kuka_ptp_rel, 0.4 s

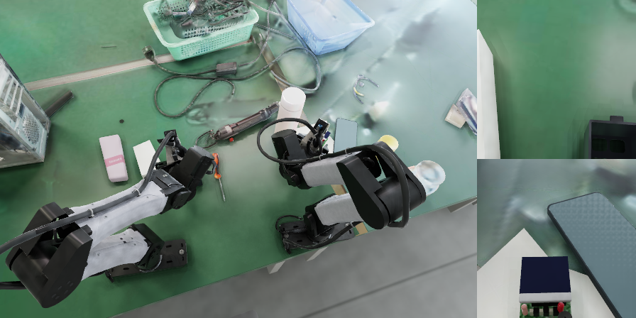R joints 19 73 10 15 58 42, 254 -290 72, 62 -67 -40, -73 -68 2, 56. L joints -48 61 23 -18 -41 -42, 238 129 93, 77 12 -63, 14 -99 -3, 68. Camera -197 41 865, 47 -10 -88, -16 -99 2

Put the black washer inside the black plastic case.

R: PTP_REL {A1 -0.38, A2 -6.68, A3 1.33, A4 -9.24, A5 -0.46, A6 -0.42}
R: GRIP(56.3)
L: PTP_REL {A1 32.12, A2 17.29, A3 22.16, A4 -7.93, A5 27.83, A6 36.29}
L: GRIP(37.7)
